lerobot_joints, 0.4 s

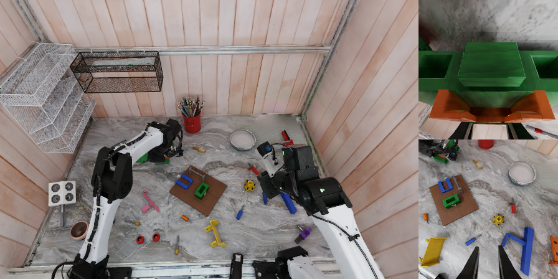R joints 12 49 63 -58 -10 -13, 234 -230 240, 59 31 -74, 47 -88 1, 20. L joints -25 136 117 -65 -32 57, 469 194 36, 25 47 -85, -95 -6 -32, 35. Camera -115 -55 858, 63 -1 -77, -3 -100 -1
{"right_j1.pos": 12.4, "right_j2.pos": 48.9, "right_j3.pos": 62.7, "right_j4.pos": -58.4, "right_j5.pos": -9.6, "right_j6.pos": -12.6, "right_grip.pos": 19, "left_j1.pos": -24.7, "left_j2.pos": 136.2, "left_j3.pos": 116.7, "left_j4.pos": -65.1, "left_j5.pos": -32.4, "left_j6.pos": 56.9, "left_grip.pos": 33}

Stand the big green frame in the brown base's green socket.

{"right_j1.pos": 12.4, "right_j2.pos": 48.9, "right_j3.pos": 62.7, "right_j4.pos": -58.4, "right_j5.pos": -9.6, "right_j6.pos": -12.6, "right_grip.pos": 18, "left_j1.pos": -24.7, "left_j2.pos": 136.8, "left_j3.pos": 117.9, "left_j4.pos": -66.4, "left_j5.pos": -32.6, "left_j6.pos": 57.0, "left_grip.pos": 18}
